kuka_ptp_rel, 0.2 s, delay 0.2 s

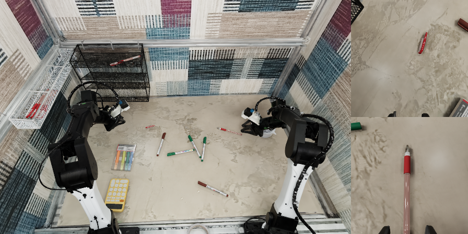R joints -15 126 94 -50 -48 -80, 459 -306 62, 28 68 -67, 92 -38 -1, 32. L joints 12 110 93 -48 34 68, 465 307 156, 44 -48 -76, -85 -49 -19, 23. Camera -113 56 880, 63 -1 -78, -3 -100 -1

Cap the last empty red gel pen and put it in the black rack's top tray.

R: GRIP(32.4)
L: PTP_REL {A1 -0.82, A2 6.73, A3 5.62, A4 -1.97, A5 2.53, A6 1.95}
